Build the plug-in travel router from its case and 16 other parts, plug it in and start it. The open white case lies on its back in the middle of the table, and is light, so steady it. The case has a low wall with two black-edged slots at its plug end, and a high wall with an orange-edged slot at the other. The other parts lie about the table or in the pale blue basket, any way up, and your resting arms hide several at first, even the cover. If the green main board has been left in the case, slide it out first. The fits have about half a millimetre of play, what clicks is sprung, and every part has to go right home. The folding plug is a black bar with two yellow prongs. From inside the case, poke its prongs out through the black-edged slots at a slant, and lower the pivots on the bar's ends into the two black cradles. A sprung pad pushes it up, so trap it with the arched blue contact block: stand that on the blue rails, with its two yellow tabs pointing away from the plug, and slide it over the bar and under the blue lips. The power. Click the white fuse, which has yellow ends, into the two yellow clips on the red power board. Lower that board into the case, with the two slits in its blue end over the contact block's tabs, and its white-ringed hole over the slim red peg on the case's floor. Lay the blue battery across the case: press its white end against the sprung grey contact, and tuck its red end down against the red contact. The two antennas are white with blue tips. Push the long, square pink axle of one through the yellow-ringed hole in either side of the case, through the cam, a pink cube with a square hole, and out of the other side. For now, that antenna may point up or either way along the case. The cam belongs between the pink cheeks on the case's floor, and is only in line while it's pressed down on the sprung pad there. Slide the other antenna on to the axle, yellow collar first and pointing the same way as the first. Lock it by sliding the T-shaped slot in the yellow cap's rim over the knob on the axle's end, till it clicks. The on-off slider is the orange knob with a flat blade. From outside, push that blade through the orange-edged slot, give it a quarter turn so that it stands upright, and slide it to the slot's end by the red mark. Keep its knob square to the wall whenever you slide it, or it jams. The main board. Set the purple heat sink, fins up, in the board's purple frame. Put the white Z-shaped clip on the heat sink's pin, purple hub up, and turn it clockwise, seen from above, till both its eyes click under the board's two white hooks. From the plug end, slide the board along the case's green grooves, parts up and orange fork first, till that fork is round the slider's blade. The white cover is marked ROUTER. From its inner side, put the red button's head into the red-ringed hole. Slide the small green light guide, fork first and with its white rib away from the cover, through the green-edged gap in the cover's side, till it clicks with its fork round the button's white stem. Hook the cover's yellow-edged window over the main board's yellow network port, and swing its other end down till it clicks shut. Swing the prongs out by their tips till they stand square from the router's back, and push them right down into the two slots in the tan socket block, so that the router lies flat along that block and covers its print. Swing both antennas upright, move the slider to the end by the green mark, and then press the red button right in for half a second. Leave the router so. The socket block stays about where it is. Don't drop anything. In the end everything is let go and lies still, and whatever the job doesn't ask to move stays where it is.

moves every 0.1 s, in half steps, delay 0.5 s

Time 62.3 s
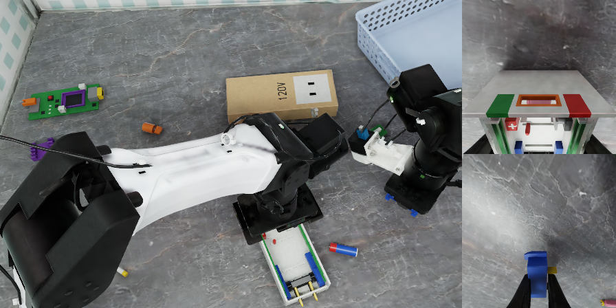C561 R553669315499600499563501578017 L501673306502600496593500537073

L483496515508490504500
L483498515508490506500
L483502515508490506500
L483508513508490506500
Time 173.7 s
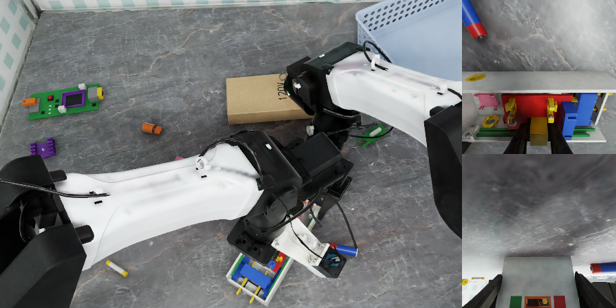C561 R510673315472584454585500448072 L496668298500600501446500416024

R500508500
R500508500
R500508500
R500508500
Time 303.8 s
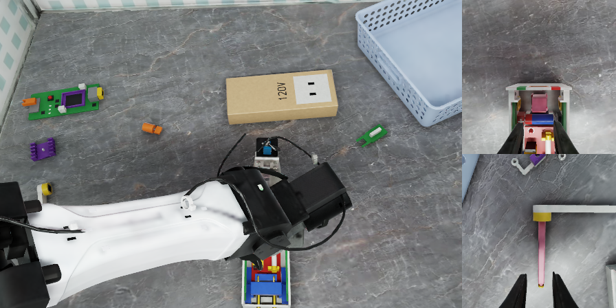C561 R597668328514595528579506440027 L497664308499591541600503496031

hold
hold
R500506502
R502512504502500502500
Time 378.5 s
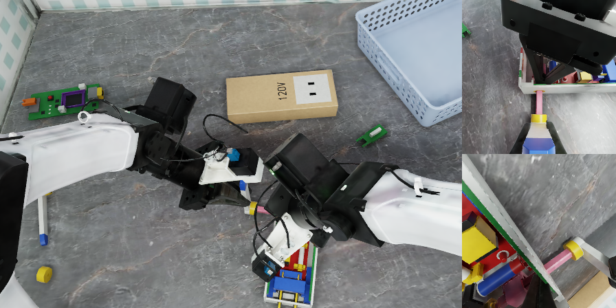C561 R504673312468591528424458549000 L489665315572567485481499402016

R462486502503492516500 L490502503500500494500
R462486502503492516500 L496502500502500494500
R462486502503492516500 L498502498
R462486502503492516500 L500500498
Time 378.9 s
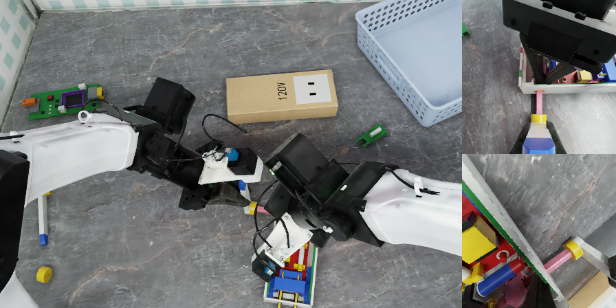C561 R504672312468591528424458549000 L489665316573567485480499402016

R462486502503492516500 L504500498
R462486502503492516500 L504500500
R462486502503492516500 L508500500
R462486502503492516500 L512500499
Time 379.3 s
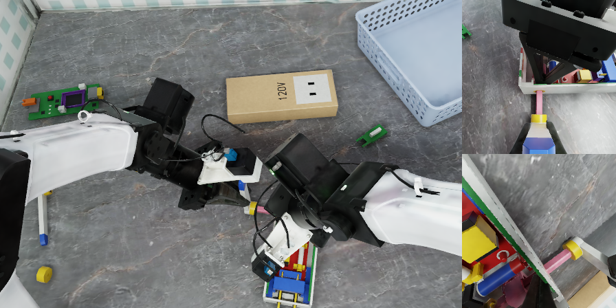C561 R504672312468591528424458549000 L489665316574566485480499402016

R462486502503492516500 L514500497
R462486502503492516500 L518498497
R462486502503492516500 L522498497
R462486502503492516500 L524498497
R462486502503492516500 L528498495504504496500
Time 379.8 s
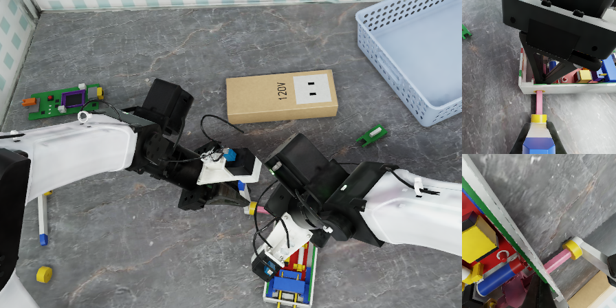C561 R504672312468591528424458549000 L489665316574565485480499402016

R462486502503492516500 L528498497506504496500
R462486502503492516500 L528498497506504496500
R462486502503492516500 L528498497506506496500
R462486502503492516500 L526498497508506494500
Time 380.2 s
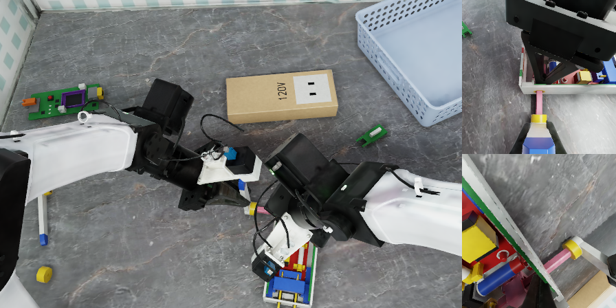C561 R504672312468590528424458549000 L489665316574565485482497402016

R462486502503492516500 L526498497508506494500
R462486502503492516500 L526498497508506494500
R462486502503492516500 L526498497508506494500
R462486502503492516500 L526498497508506494500
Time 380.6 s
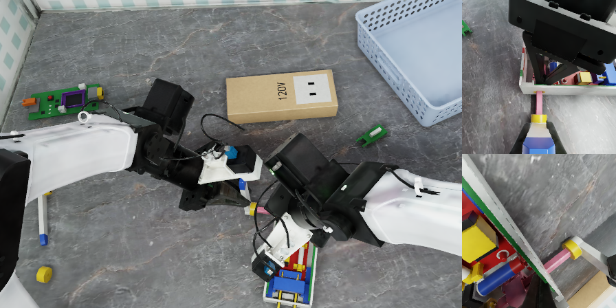C561 R504672312468590528424458549000 L489665315574565485483496402016

R462486502503492516500 L526498497508506494500
R462486502503492516500 L526498497508506494500
R462486502503492516500 L526498497508506494500
R462486502503492516500 L524498497508506494500
R462486502503492516500 L524498497508506496500
R462486502503492516500 L524498497508506496500
R462486502503492516500 L524498497508506496500
R462486502503492516500 L524498497508506496500
R500500500500500500500 L500500500500500500500
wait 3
L502500498
R498498500500500502500 L504500498
R496494502500500506500 L506498498
R494492502502498508500 L510496497502500500500
R490490503503498512500 L512496495
R486486503503498514500 L514494495504500500500
R482484503503496516500 L516494495
R478480505503496518500 L516492495504500500500
R474478505503494522500 L516492493506500498500
R470474506505494524500 L516490493506502498500
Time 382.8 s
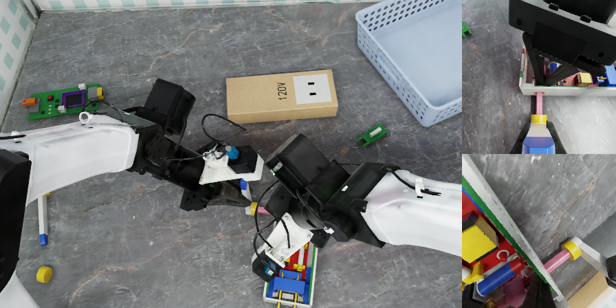C561 R504672312467590528424457549000 L490665315574565485483497402016

R466472508507494524500 L516490491506502498500
R464468510507494524500 L516488491504502496500
R464468510507494522500 L514488493
R464468510507494522500 L514488491504502494500
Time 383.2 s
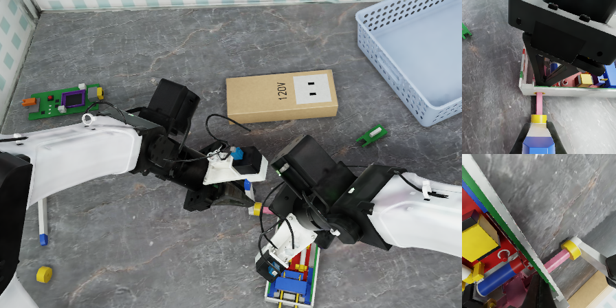C561 R505672312466590529425456550000 L491665315574566485483497402016

R464468510507494522500 L512488493502502494500
R464468510507494520500 L512488493502502494500
R464468510507494520500 L512488493
R464468510507494520500 L512488491
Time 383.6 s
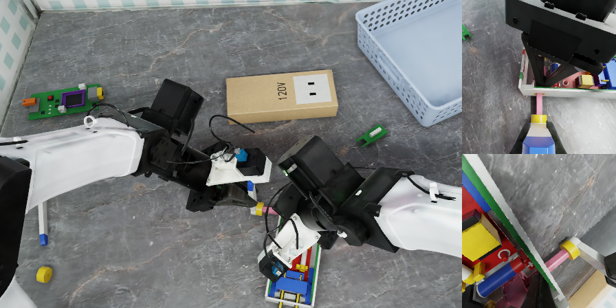C561 R506672312464589529427454550000 L492664315573567486483499402016

R464468510507494520500 L510490493
R465468512507494520500 L510490493
R464468510505494518500 L510488493
R464468510505494518500 L510490493
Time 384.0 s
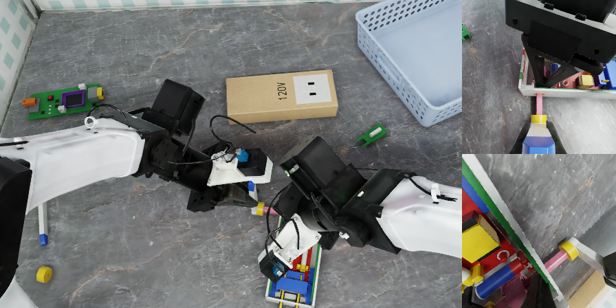C561 R506672312463588529427453550000 L492664315573567487483499402016

R464468510507494518500 L510490493
R465468512507494518500 L508490494
R464468510507494518500 L508490494
R464466510507494518500 L508490494
R464468510507494518500 L508490494
R464468510507494518500 L508490494
R465468512507494518500 L508490494
R500500500500500500500 L500500500500500500500
hold
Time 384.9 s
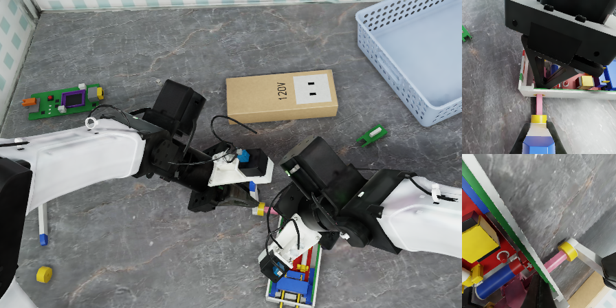C561 R506673312463588529427453550000 L493664315573567487483500402016

hold
hold
R500496500
R502494498
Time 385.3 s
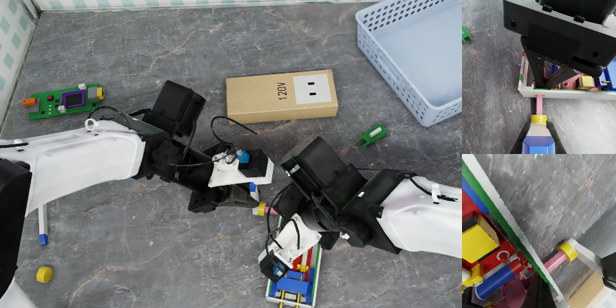C561 R506672312463588529427453550000 L493664315573567487483500402016

R508486496
R512478491
R517464487
R517452485 L494500502
R517438489500500506500 L490502505
R516426497503504510500 L490502507
R516426507497512518500 L488502509
R505422520496520530500 L490502505
R492420530494528540500 L496502500
R484420535492532546500
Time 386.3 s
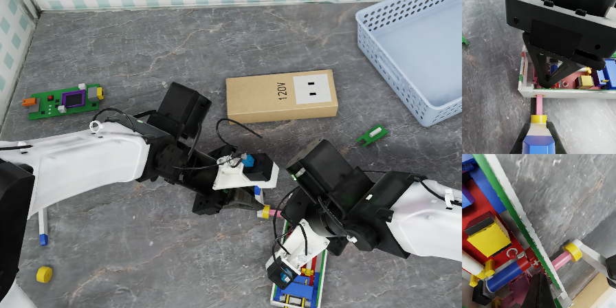C561 R509671308465590526426457551000 L495664313574566486480501402016

R484424533491532549522
R486426533491534549522
R484428531491532549514
R482426533493532550500
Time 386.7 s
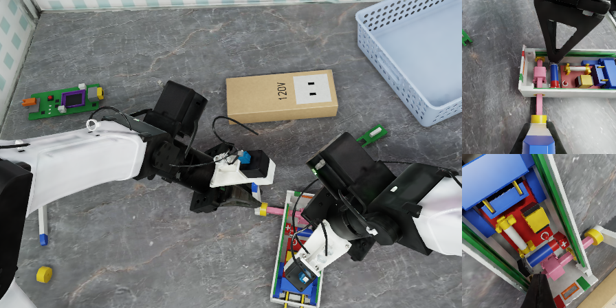C561 R517669305469593519430464561000 L494664315574566487482501402016

R480430535495532552500
R482434537495534552500
R480440539497532552500
R480442545499532552500
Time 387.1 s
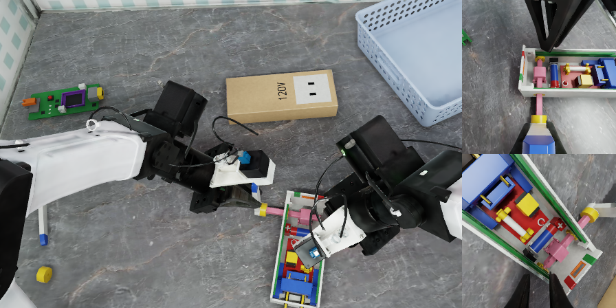C561 R522667305461591513448467579020 L493664314574566487482500402016

R480448547503532554500
R481450549503532554500
R483456549505530554500
R481458555507530554500
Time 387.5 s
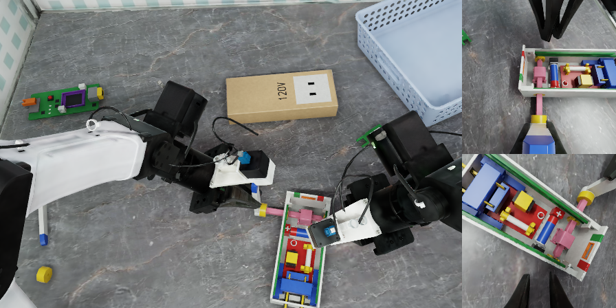C561 R526667303452587507470476592021 L493664314574566487482500402016

R485466555507528552500
R487472555507526550500
R481462557514518541500
R477460559520514537500
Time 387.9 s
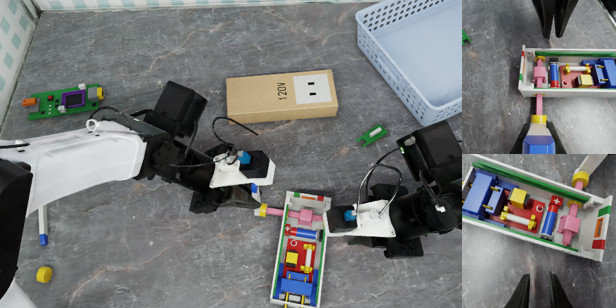C561 R530670301441581505493489599021 L493664314574566487482500402016

R473458564524512535500
R477460561524510531500
R473458562527506527500
R471458560531502518500
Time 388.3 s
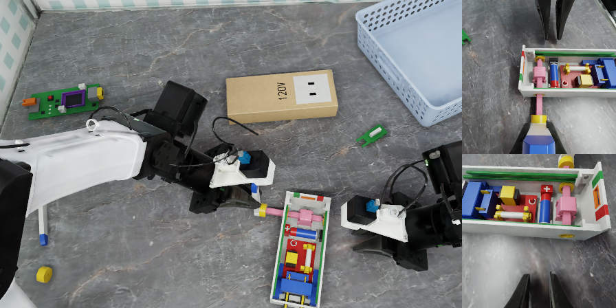C561 R532675300431572506512504599021 L493664314573567486482500402016

R469462558531500514500
R469464556531500512500
R469466554529500510500
R473468552528500508500
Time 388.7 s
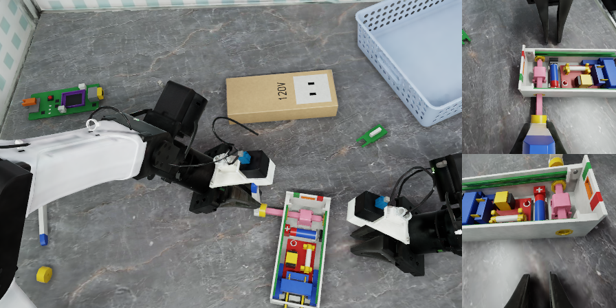C561 R531677300424565508519511598021 L493664314573567486482500402016

R479468551528500506500
R483468549528500506500
R487468549528500504500
R486468547528500504500
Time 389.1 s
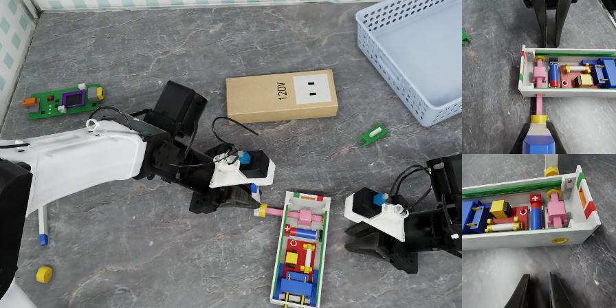C561 R529677301422562509520511597021 L493664314573567486482500402016

R486468547526500505500
R486468547526500505500
R488470545526500505500
R490470543524500505500
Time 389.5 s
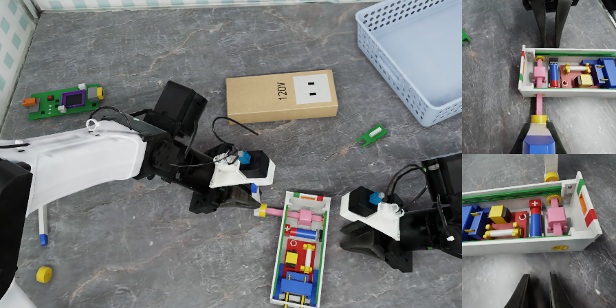C561 R528677302421560509520511597021 L493664314573567486482500402016

R490472537520500505500
R491476526516500505500
R495482514510498503500
R498488506506498502500
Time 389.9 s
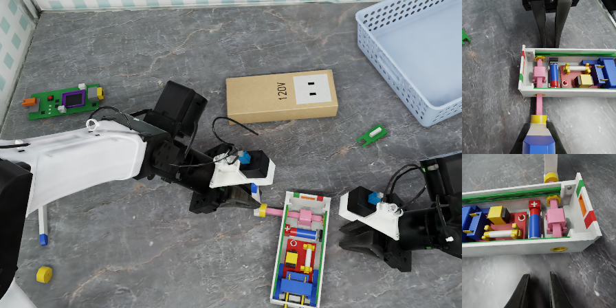C561 R527677303421561510520509598021 L493664314573567486482500402016

R498494502
hold
hold
hold
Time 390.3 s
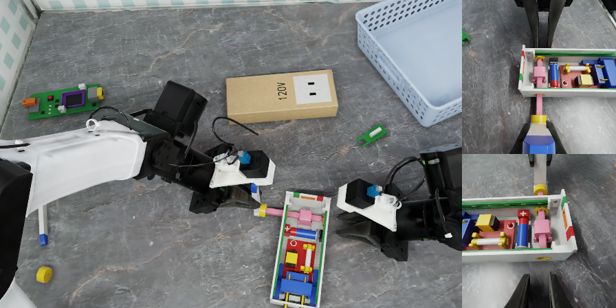C561 R526674307421559515520502598021 L493664314573567486482500402016

hold
hold
hold
hold
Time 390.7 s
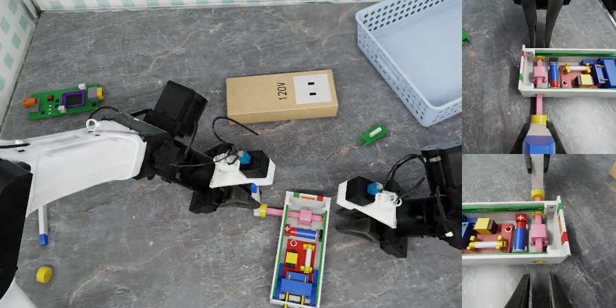C561 R526673308420558517520500598021 L493664314573567486482500402016

hold
hold
hold
hold
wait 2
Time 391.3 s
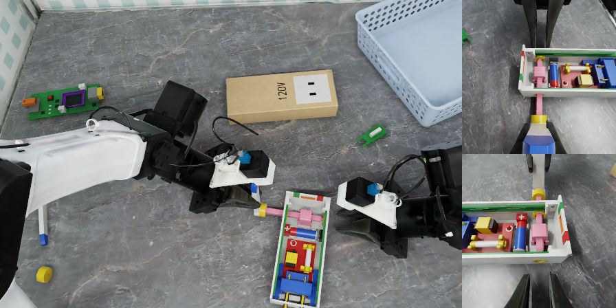C561 R526673308420558516520500598021 L493664314573567486482500402016

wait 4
R498500500
R494502500
R488504503
R484508507500500502500
R485508511500500502500 L502500500
R487510511500502502500 L502498500
R488504509502502504500 L506494500500502496500
R490500509 L506492500
R494500506500502504500 L510490497500502494500
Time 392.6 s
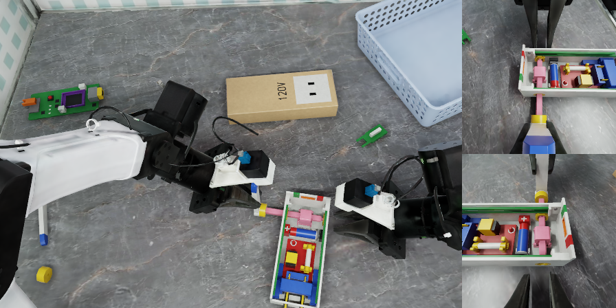C561 R525673307420558515518499598021 L493664314573567486482500402016

R494500504 L512488495500504492500
R494500504 L516488495500504492500
R494500502500500502500 L520486495500504492500
R494500502 L524486495500504492500
